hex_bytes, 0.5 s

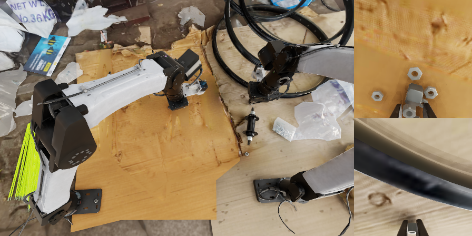R 315 533 273, 0 100 -2, 99 0 -10, 11. L 8 529 263, 13 98 12, 30 8 -95, 24. Camera 547, 1 94 35, 100 -1 0

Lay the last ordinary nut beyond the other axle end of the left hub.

8007FF7DA7F07F5800FFF80E8148007EF80781FFFF
